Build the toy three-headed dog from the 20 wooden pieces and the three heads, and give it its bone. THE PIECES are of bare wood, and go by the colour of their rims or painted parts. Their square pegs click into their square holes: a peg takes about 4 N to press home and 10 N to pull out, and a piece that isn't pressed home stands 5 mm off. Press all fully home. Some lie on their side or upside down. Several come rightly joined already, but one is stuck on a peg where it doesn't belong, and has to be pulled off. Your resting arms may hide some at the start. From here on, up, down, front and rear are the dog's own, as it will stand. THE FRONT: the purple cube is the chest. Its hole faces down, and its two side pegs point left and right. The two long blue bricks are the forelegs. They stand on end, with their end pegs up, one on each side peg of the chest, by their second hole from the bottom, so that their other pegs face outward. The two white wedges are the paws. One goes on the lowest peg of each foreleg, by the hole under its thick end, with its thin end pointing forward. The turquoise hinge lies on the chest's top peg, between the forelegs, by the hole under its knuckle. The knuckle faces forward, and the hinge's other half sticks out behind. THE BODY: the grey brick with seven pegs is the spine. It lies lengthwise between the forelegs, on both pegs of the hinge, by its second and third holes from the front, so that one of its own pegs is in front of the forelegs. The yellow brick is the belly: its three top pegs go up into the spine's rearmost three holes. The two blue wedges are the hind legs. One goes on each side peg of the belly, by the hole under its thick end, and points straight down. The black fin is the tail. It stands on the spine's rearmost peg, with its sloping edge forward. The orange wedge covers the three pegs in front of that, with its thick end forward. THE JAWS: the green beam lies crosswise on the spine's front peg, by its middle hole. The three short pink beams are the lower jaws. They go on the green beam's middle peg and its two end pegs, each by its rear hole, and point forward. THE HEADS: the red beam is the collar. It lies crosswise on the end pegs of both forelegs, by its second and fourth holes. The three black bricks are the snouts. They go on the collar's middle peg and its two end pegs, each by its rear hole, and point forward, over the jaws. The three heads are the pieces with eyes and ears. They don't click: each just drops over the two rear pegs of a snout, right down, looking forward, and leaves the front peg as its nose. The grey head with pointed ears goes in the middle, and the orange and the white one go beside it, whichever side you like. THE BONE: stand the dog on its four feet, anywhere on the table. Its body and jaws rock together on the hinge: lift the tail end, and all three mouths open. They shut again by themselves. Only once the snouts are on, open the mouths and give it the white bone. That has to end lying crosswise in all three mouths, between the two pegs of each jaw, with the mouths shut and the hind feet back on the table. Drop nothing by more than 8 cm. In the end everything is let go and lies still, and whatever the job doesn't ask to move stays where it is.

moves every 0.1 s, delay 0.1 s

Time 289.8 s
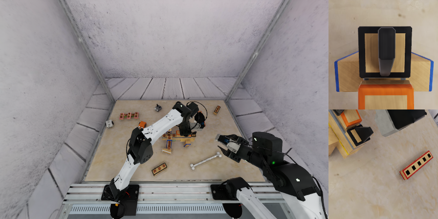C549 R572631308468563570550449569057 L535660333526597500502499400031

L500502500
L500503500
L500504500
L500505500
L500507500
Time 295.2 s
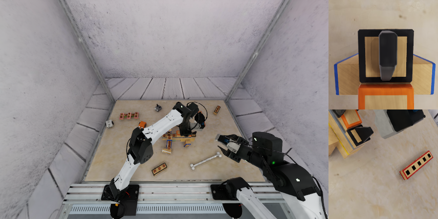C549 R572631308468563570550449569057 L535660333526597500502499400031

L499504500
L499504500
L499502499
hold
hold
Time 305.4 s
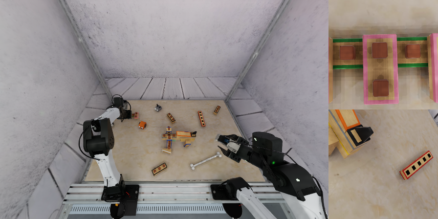C549 R572631308468563570550449569057 L423679385498587550600499505057

L495504497500497501500
L496504497
L497502498
L497499500
L498498501
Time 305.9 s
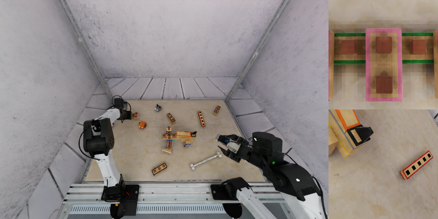C549 R572631308468563570550449569057 L423681384497587549600500507057

L499498501
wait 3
L503508505500501500500
L504515510500502499500
L505518512
L505520513
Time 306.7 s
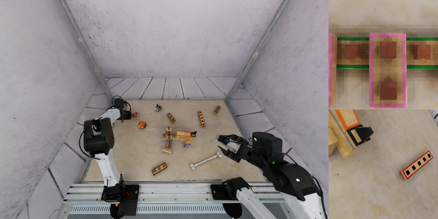C549 R572631308468563570550449569057 L422683385496587549600500508057

L504513515
L503506517503502500500
L503502516504502500500
L503501514503502500500
L503503513503502500500
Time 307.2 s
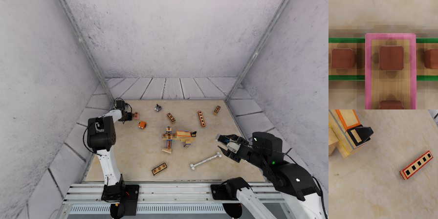C549 R572631308468563570550449569057 L422689387497588548600500508057

L503504513
L504505512
L504504512
L504501511
L504499509
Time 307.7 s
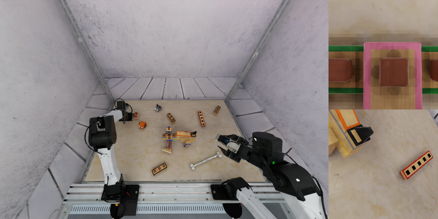C549 R572631308468563570550449569057 L421692389496587549600500508057

L504497508
L504497508
L505497507
L505497507
L504498506
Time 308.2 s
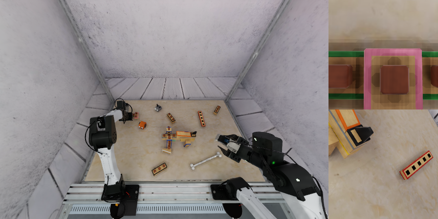C549 R572631308468563570550449569057 L421692390496587550600500508057

L502500503
L502501501
L502501500
L502501500
hold
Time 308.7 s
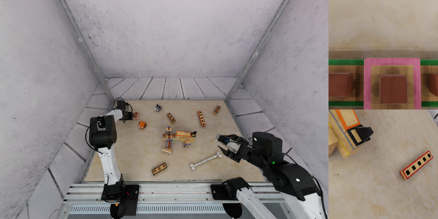C549 R572631308468563570550449569057 L421692391497586550600499508057

hold
hold
hold
L501500500500500501460
L501500500499500500460
L501500500499500500462
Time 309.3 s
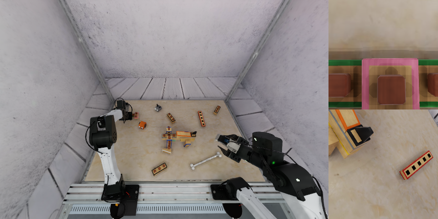C549 R572631308468563570550449569057 L421692391497586550600499507034

L500500500499499500470
L500500499499499501470
L500500499499499500470
R502508512498504502500 L500491498500500500490
R504515525496509504500 L501482498
R504521536494512506500 L501474498500501501490
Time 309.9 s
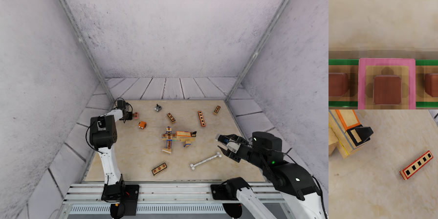C549 R572631309468564570551449569057 L422692391497587550600499507031

R505524542494515507500 L508465492501506501490
R506521545496516507500 L514456487502511501490
R506516543499516507500 L519450483503514500490
R507515544500517507500 L523452480504517500490
R507516544500517507500 L525461475503519499490
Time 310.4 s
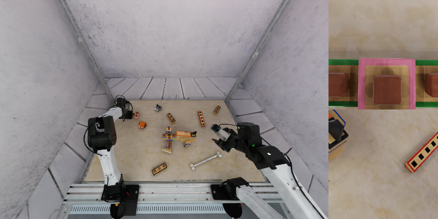C549 R573642323475571566565462566057 L425683388501588548600500498031

R508516543499517507500 L526472473501520499490
R508517544499517507500 L526476472501520499490
R509518544498517506500 L527475473501520499490
R508514543500517506500 L527473473502520499490
R508512544500517506500 L528471474503521499490
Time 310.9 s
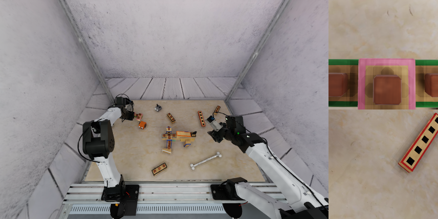C549 R575653338482576563578472556057 L434676380512588546597500476031

R508508546501518507500 L527472472503521499490
R508505547502517507500 L527474472502520499490
R509507547501518507500 L527476471502520498490
R509510546500518506500 L528477471502521498490
R508511545500517506500 L527478470501521498490
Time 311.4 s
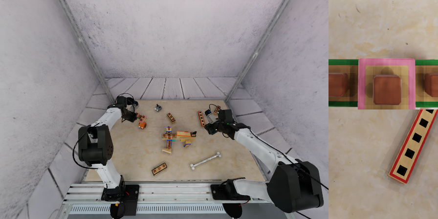C549 R577663355489580559590482541057 L444668371523588542587500452031

R509512544499517506500 L527478470501521498490
R509513544499517506500 L528478469501521498490
R509513543499517506500 L527478469501520498490
R509515542498517506500 L528478468501520497490
R509517541497518506500 L527478468501521497490
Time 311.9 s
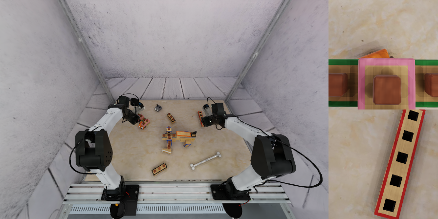C549 R578670370493582557596490526057 L452663364531588536575501434031

R510517540497517505500 L527479468501520497490
R510520538495517505500 L527479468501520497490
R511522536494517506500 L528478468502521497490
R511523533493517505500 L526478469502520496490
R510518518494513503500 L529476467502522496490
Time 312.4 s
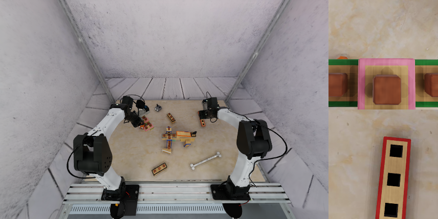C549 R579677387497584554600498509057 L461660355538588526557500418031

R508512505495509501500 L532474464502524496490
R507507496496506500500 L526476471502519496490
R506504497498504500500 L527475469502521495490
R506503499498503499500 L528475467502522495490
R506503499499502499500 L522478472501518496490
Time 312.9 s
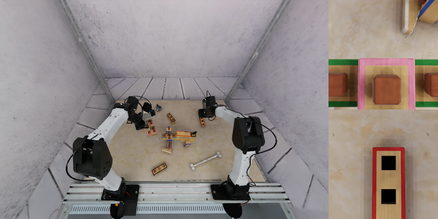C549 R580680390498586551600501501057 L471656346544589515535499406031

R506503499 L525478470501519495490
R505503500 L523479470501518495490
R502503500 L522480470501517495490
R500503499 L521486474501514495490
R499502499 L517490480501510495490
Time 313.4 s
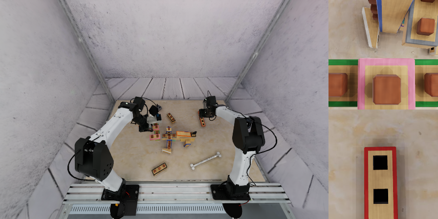C549 R582680390500586551600501499057 L481654338546588504510499401031

L514493485501506495490
L512496486500505495490
L511497487500504495490
L510498488499503495490
L510498488500503495490
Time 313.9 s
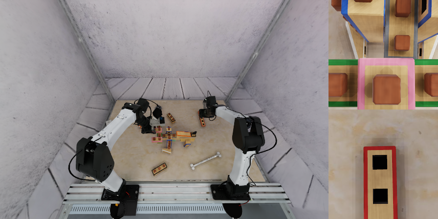C549 R582681390500586551600501499057 L484654335546589502505499400031

L510499489499503495490
L509499489499503495490
L506496490499502495490
L505496491499501495490
L503496491499501496490
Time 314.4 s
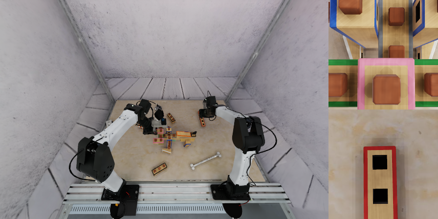C549 R582681390500586551600501499057 L486656334547588501502500400031

L503495491499501496490
L503495491498501496490
L503495491498501496490
L502495491499501496490
L501495493500500497490
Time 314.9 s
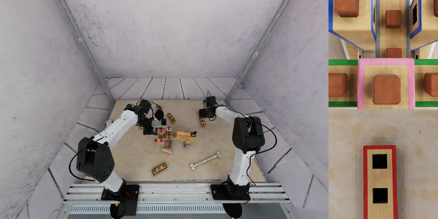C549 R582681390500586551600500499057 L487656334548588500502499400031

L501495496
L501496500
hold
hold
hold
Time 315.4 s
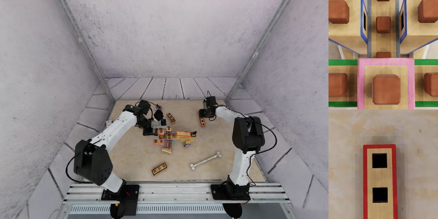C549 R582681390500586551600500499057 L487654332550586500501500400030

L503502501
L506502501
L509503502
L507503502
L506505503
L506508504
L506509504
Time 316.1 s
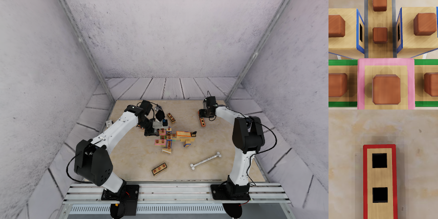C549 R582681390500586550600500499057 L490654331551586500500500400030

L504509503
L501510503
L500510503
L499509503
L499509502
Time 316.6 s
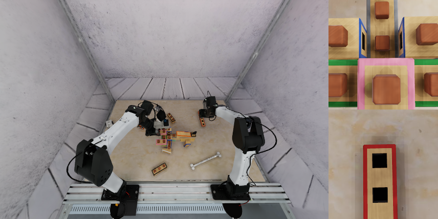C549 R582681390500586550600500499057 L492654332552586501500501400030

L499509502
L499509502
L499507502
L499503501
hold
hold
